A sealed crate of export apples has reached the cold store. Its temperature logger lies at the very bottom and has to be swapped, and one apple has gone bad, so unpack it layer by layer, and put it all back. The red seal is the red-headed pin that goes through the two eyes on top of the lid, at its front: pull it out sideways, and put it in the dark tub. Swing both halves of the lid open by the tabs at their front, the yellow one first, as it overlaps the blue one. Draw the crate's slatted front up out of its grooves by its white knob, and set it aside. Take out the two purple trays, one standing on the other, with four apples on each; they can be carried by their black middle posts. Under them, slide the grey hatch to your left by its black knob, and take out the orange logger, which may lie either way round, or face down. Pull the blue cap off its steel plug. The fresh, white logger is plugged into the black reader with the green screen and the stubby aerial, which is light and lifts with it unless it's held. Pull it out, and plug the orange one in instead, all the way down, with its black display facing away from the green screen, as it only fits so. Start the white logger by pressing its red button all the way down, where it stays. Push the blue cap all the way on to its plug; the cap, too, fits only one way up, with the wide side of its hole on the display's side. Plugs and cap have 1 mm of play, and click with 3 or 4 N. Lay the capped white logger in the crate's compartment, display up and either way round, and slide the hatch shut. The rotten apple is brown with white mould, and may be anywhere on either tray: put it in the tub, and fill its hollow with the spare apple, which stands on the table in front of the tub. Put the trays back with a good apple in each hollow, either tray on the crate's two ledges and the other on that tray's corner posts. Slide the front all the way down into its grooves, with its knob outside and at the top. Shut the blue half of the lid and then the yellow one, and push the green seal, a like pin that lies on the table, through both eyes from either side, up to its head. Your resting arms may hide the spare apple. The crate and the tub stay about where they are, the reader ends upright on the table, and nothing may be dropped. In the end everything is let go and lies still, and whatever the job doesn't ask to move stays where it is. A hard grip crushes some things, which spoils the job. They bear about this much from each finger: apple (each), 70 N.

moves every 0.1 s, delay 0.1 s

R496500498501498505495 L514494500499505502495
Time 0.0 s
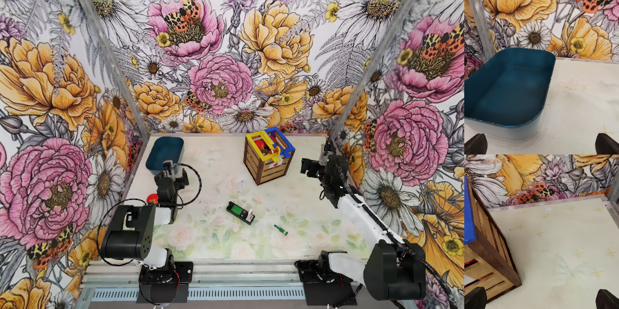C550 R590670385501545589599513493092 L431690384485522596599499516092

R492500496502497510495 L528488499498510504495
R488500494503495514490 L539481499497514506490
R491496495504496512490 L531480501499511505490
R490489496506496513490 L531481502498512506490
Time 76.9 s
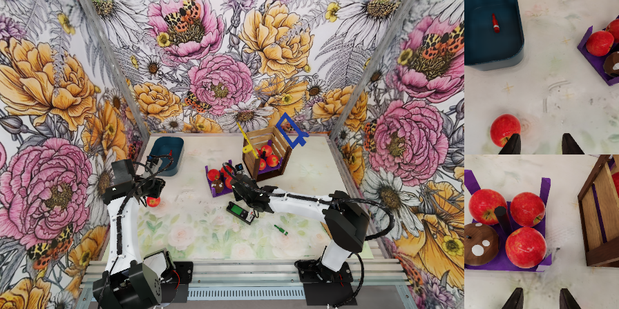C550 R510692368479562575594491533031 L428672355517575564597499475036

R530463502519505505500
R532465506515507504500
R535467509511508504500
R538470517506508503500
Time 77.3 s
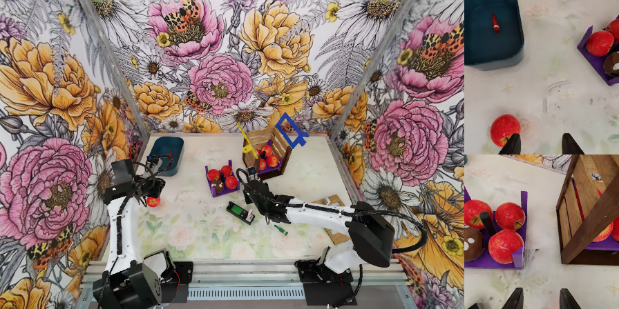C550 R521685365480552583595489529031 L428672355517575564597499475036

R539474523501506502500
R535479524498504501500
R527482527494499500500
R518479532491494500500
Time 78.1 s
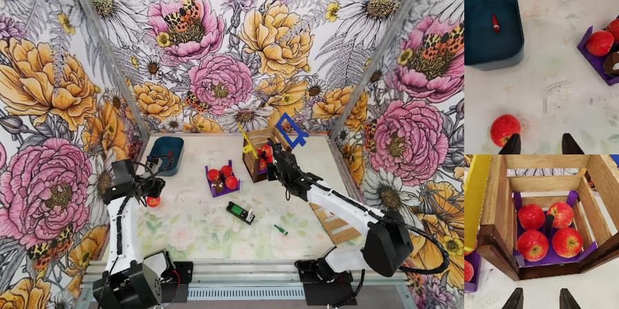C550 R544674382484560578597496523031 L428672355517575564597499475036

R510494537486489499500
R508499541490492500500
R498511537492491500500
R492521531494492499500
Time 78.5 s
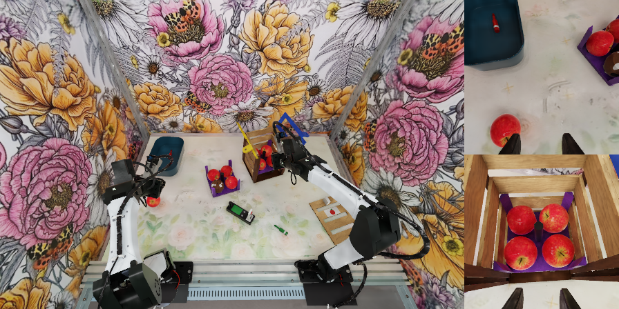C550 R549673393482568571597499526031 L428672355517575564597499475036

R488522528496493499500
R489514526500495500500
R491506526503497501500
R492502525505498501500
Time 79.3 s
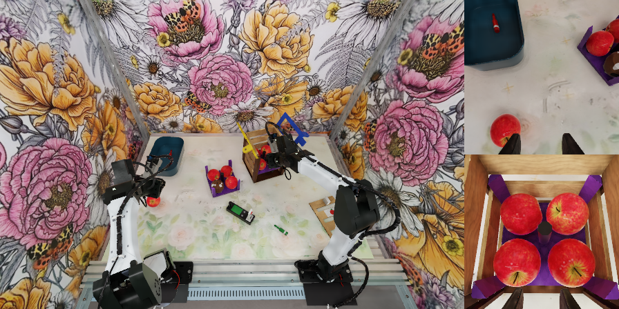C550 R546686400478576562595501532031 L428672355517575564597499475036

R494495524507499501500
R494496524507499501500
R495495522506499501500
R495493520506499501500
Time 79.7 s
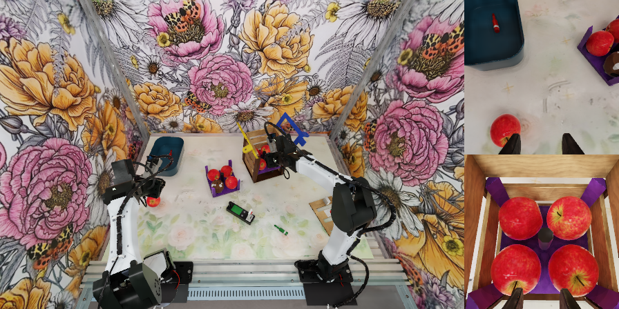C550 R545688402478575562595501532031 L428672355517575564597499475036

R496491518506499501500
R496490517506499501500
R496491517506499501500
R496491517506499501500
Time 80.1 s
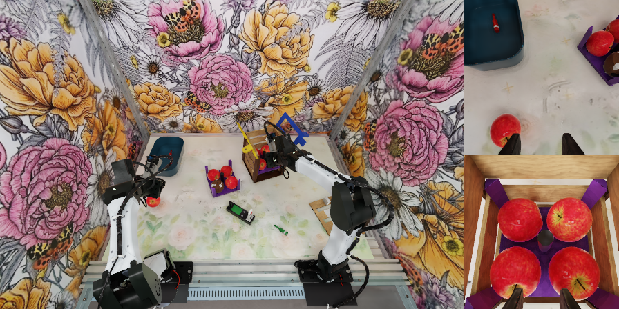C550 R545688403478575562595501532031 L428672355517575564597499475036

R497493514505499500500
R498496509504499500500
R499499504
hold
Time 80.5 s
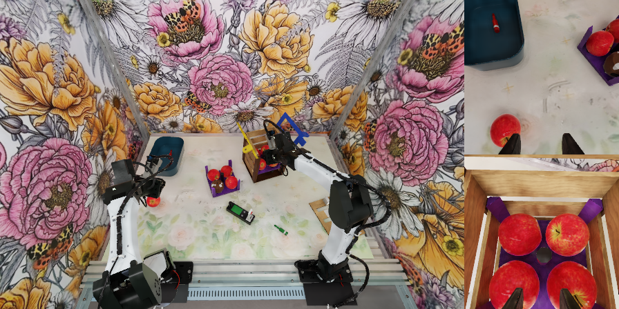C550 R543686407477571566594500533031 L428672355517575564597499475036

hold
R501502499
R501503498
R501503498
R501503498
R501503498
R501503498
R501503498
R501503498
R501503498
R501503498
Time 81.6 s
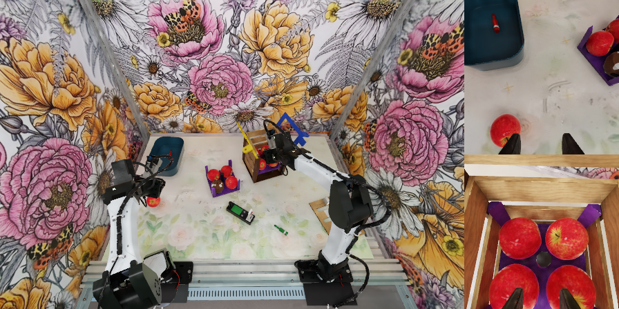C550 R543685407477571567594500533032 L428672355517575564597499475036

hold
hold
hold
hold
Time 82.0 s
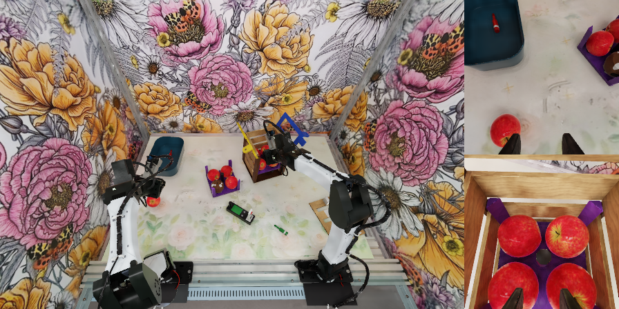C550 R544686407477571566594500533032 L428672355517575564597499475036

R499506506
R497512513
R495518519
R493518523
R491510525
R492505524503500501500
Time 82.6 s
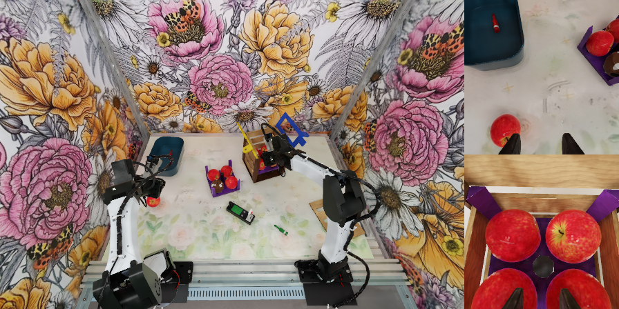C550 R543695411477573564594501533031 L428672355517575564597499475036

R493504520
R496502513
R498501508
R499500505501500500495
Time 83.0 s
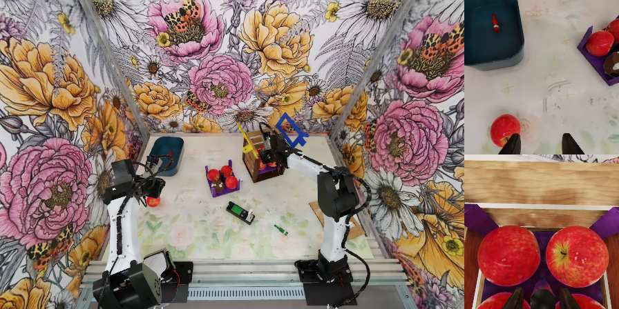C550 R541696415477572565594501533031 L428672355517575564597499475036

R499500505501500500495
R500499505501500500490
R499499505501500500490
R499498504501500500490
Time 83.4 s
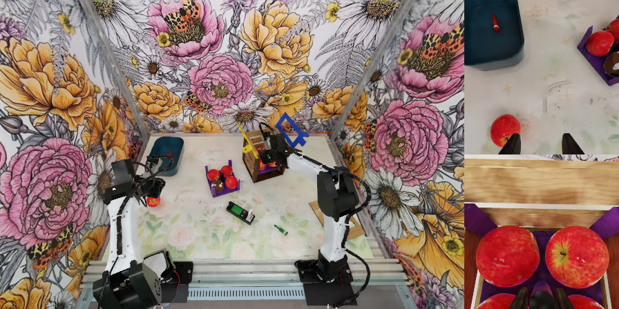C550 R541697415477572565594501533019 L428672355517575564597499475036

R499497503501500500491
R499496502501500500492
R499496502501500500495
R499496502501500500495
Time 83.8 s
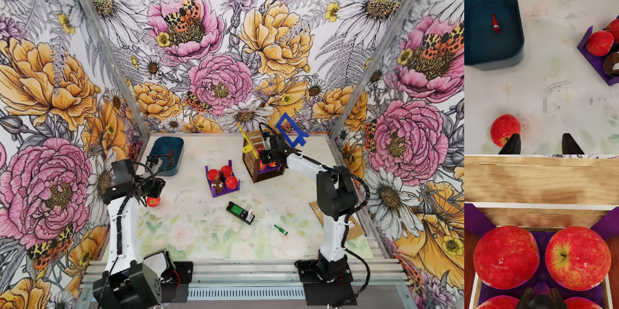C550 R541697416477573565594501533016 L428672355517575564597499475036

R499490502502501500505
R499485502
R499480502
R499475502
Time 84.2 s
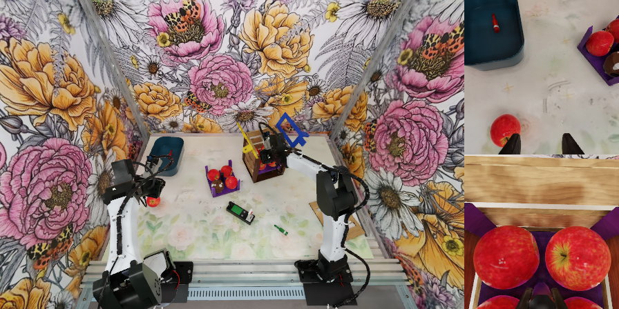C550 R541697416477573564594500533016 L428672355517575564597499475036

R499475502
R498476503504500501500
R498476504505500502500
R498476505505500502500
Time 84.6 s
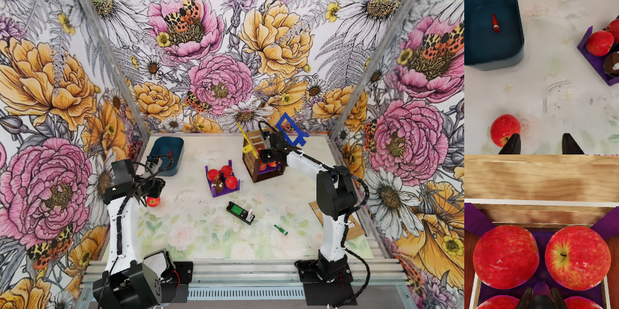C550 R542697415478575562594500533016 L428672355517575564597499475036

R497477505506500502500
R497477505506500502500
R497477506506500503500
R497478505506500503500
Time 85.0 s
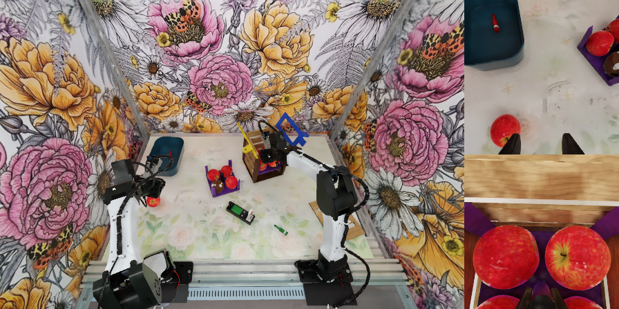C550 R542697415478576561594500533016 L428672355517575564597499475036

R500478497506500502500
R503479489506500502500
R507480476506500502500
R511480466506500503500
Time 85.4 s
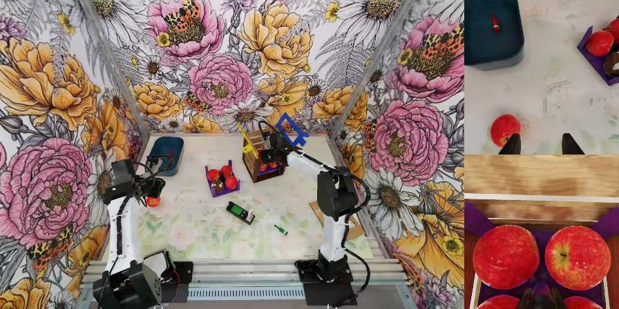C550 R542696413479576561594500533016 L428672355517575564597499475036

R512480462507500503500
R511480463508500503500
R506480477508500503500
R506481478509501503500
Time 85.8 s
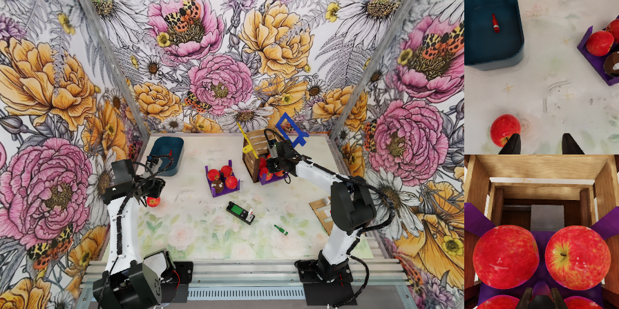C550 R548695398479578560594500533016 L428672355517575564597499475036

R508483475509501503500
R507487477507501503500
R508487474506501502500
R508488473506501503500
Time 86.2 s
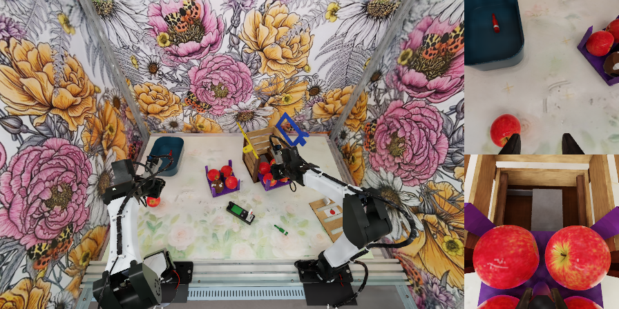C550 R551693390478576561594500533016 L428672355517575564597499475036

R507491476506501502500
R508492472505501502500
R509492470505501502500
R507494475504501502500
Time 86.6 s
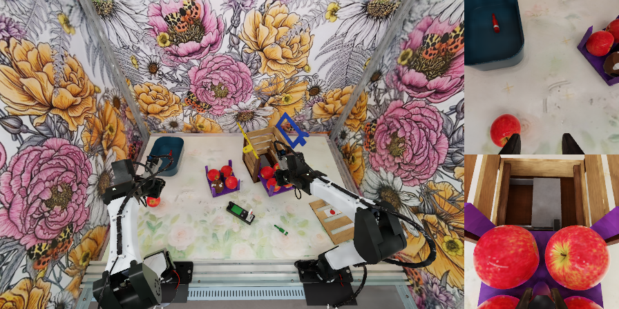C550 R554692381478575563594500533016 L428672355517575564597499475036

R516493477503500502500
R523492480502500502500
R520495484
R527494489499498501500
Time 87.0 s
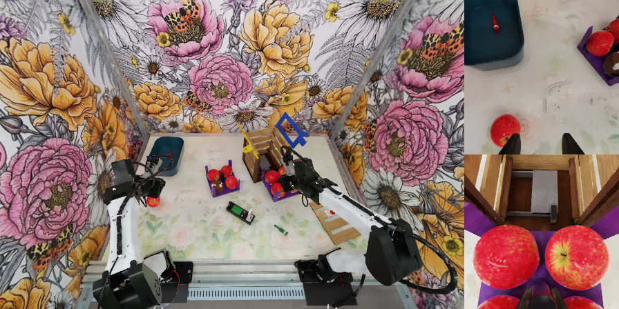C550 R559689373478573564595501532016 L428672355517575564597499475036

R530494495497496501500
R536493496496494501500
R523490497498494501500
R519485501501492501500
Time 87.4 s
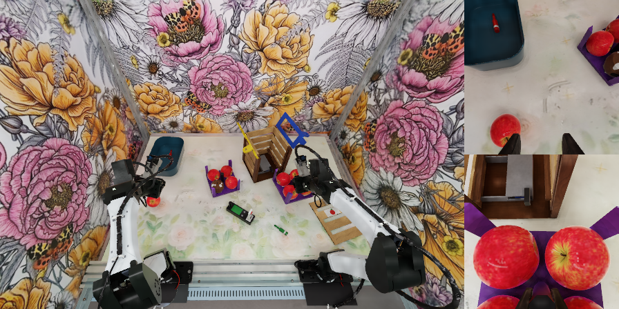C550 R575689371482578560596501527016 L428672355517575564597499475036

R519483504501490502500
R522483505501490504500
R530490512501493502500
R527502516501492502500
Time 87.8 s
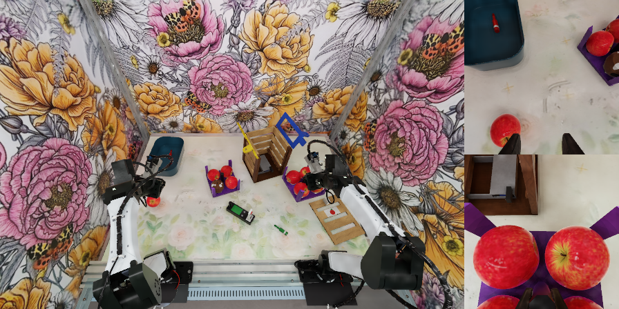C550 R584684372480578560595501530016 L428672355517575564597499475036

R520510516499491502500
R517514520501492502500
R515512527504492502500
R516511533507493503500
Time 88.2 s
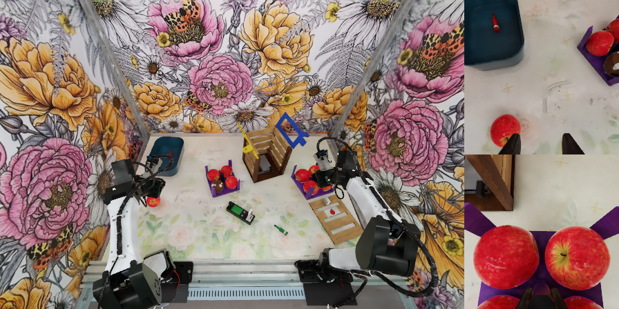C550 R596689377481580556595501531016 L428672355517575564597499475036

R515515536511495503500
R512517535513497504500
R506517531513498504500
R498520521511497505500
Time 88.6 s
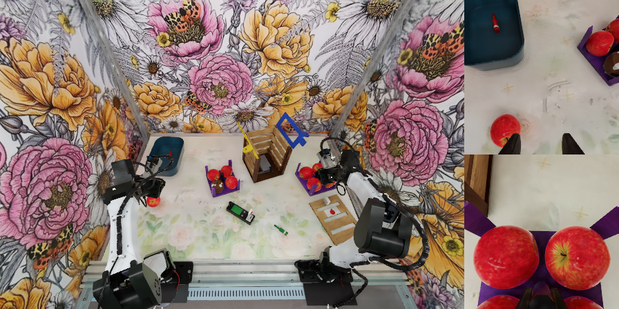C550 R602694385483578561596499529016 L428672355517575564597499475036

R494523512507497505500
R492522506505497505500
R492515505504497505500
R492512505504497505500
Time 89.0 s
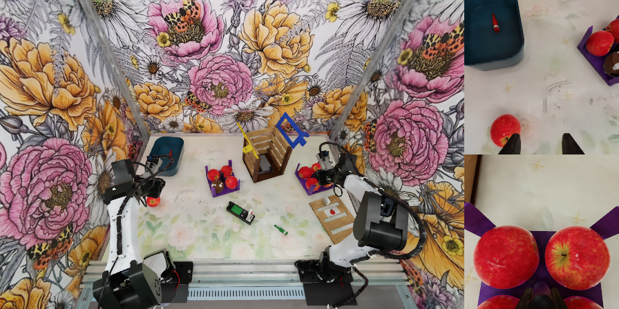C550 R603700388483575564596497529016 L428672355517575564597499475036

R491511504504497505500
R491514503504497506500
R491516501503497506500
R491517501502497506500
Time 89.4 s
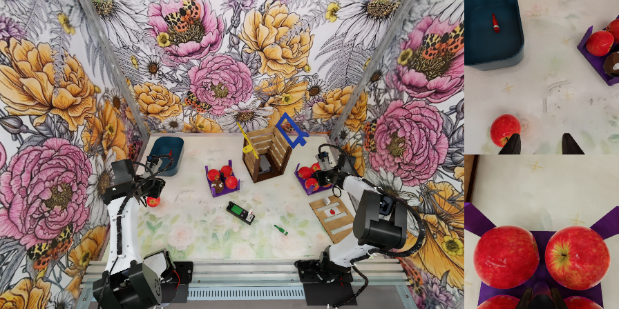C550 R604702388483574565596496529016 L428672355517575564597499475036

R491516501502497506500
R491512502503497506500
R491508501503497506500
R491506501502497506500
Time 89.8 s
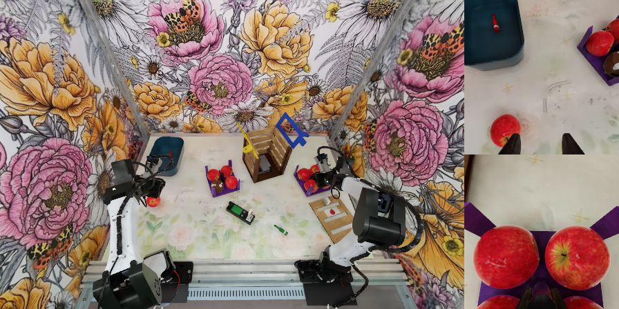C550 R604705389483574565596496529016 L428672355517575564597499475036

R491506501502497506500
R491506500502497506500
R491506500502497505500
R491506500502497505500
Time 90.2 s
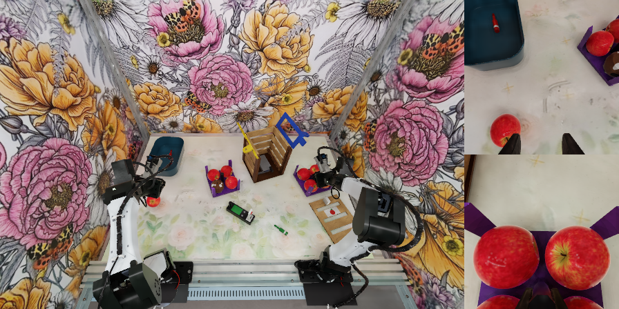C550 R603705389481573566595498530016 L428672355517575564597499475036

R493504500501498504500
R496501501501498502500
R498499501
hold
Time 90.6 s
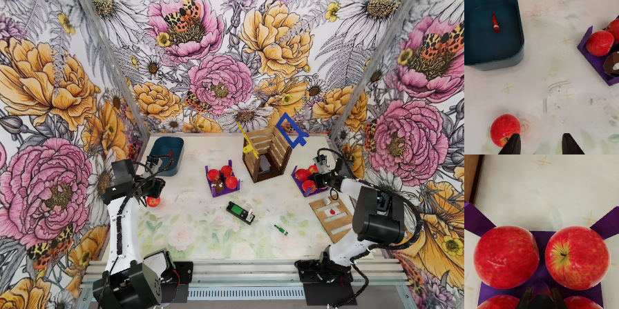C550 R601706389478572566595500531016 L428672355517575564597499475036

hold
hold
hold
R500501499499500500517
R500501499499500500517
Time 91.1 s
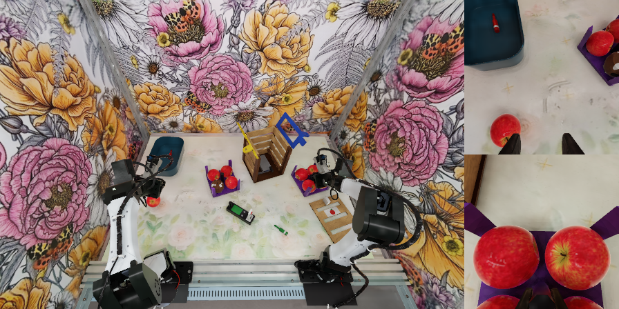C550 R601705390477570567595500532021 L428672355517575564597499475036

R501503496498501500511
R501510491494502500500
R501512489493502500500
R501512489493502500500
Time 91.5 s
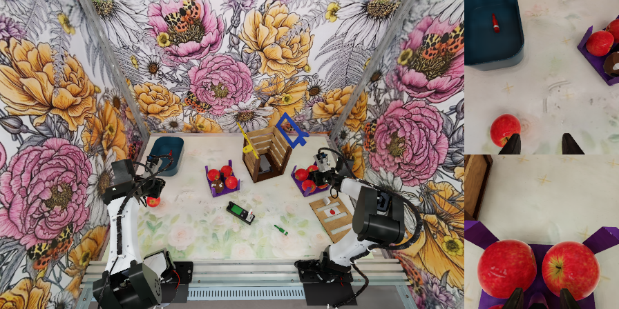C550 R601703392476567570594498533032 L428672355517575564597499475036

R503497483493502500500
R505482479494502500500
R506467478496501499500
R506459480
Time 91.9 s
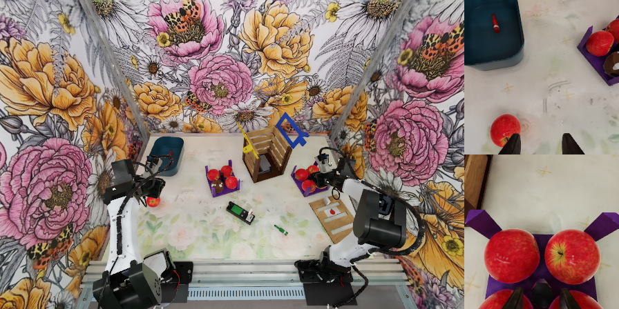C550 R602701388477570568595500531032 L428672355517575564597499475036

R492472483498498498495
R476489483496497498495
R463508486495496498500
R456518490495495497500
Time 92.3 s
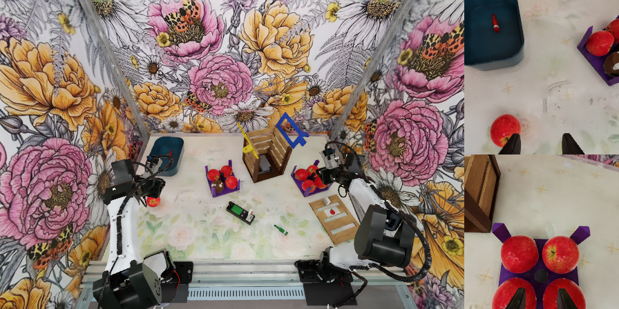C550 R600688385479568570594496533028 L428672355517575564597499475036

R457525492496497496500
R461522497498500495500
R462516500501501495500
R463512503503502495500
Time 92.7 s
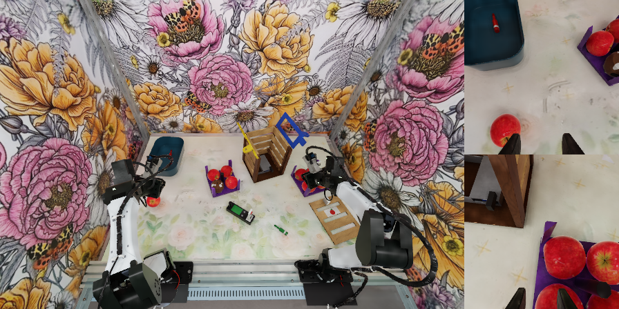C550 R584694382476572565591494541028 L428672355517575564597499475036

R464510505504504496500
R464510507504506496500
R464512508503507497500
R465516511501509499500
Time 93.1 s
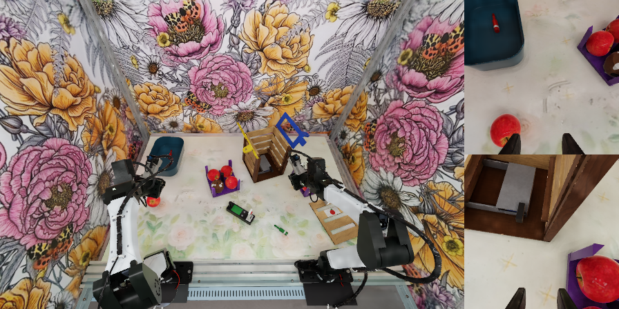C550 R567696382477570568590488543028 L428672355517575564597499475036

R467519513500512501500
R476514513501512501500
R485507522503515507500
R492503529504517512500
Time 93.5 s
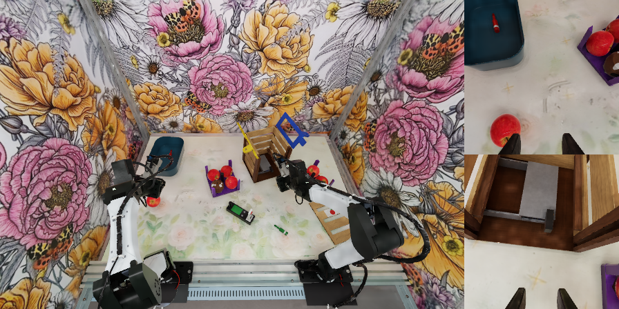C550 R556702383481572567592489538028 L428672355517575564597499475036

R496502526503514510500
R497506523502510508500
R498508520502507505500
R498510520502505504500
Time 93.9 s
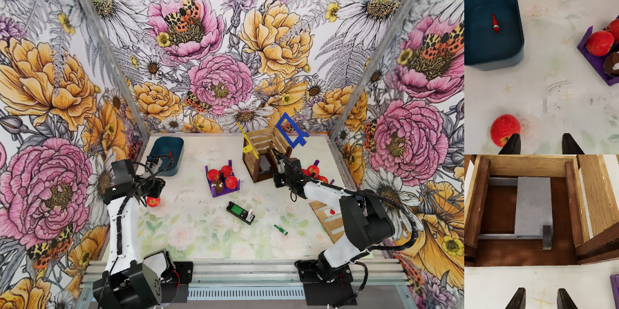C550 R555703389482570569596496529028 L428672355517575564597499475036

R499511518501504503500
R499509516501504502500
R499506515502504502500
R499507514502503502500
